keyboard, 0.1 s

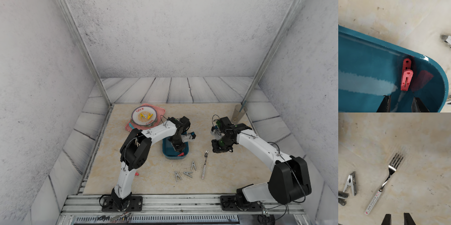R 262 759 385, -18 98 10, 97 16 19, 16. L 58 807 417, 18 98 -8, 37 -14 -92, 22. Camera 879, -1 74 67, 100 1 0

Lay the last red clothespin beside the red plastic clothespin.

R> x1 L> f3
